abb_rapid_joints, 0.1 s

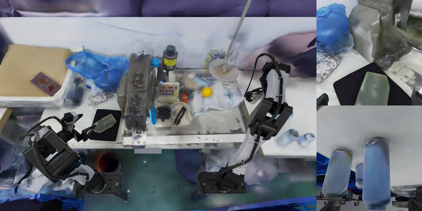R joints -26 125 119 -88 37 -88, 319 -561 165, -30 -51 -80, 88 -47 -4, 79. L joints 51 87 43 -52 77 95, 262 352 146, 74 -63 -24, -64 -76 1, 91. Camera -134 4 930, 52 1 -85, 0 -100 -1
T_ROB_R: MoveAbsJ [-26.0,124.7,118.6,-87.8,37.3,-87.7], vmax, fine, tool0;
T_ROB_R: g_MoveTo 79.3;
T_ROB_L: MoveAbsJ [50.8,86.8,43.1,-52.1,76.6,95.2], vmax, fine, tool0;
T_ROB_L: g_MoveTo 91.2;

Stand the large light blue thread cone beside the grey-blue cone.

T_ROB_R: MoveAbsJ [-25.6,124.3,119.0,-88.5,37.9,-86.0], vmax, fine, tool0;
T_ROB_R: g_MoveTo 80.4;
T_ROB_L: g_MoveTo 91.8;
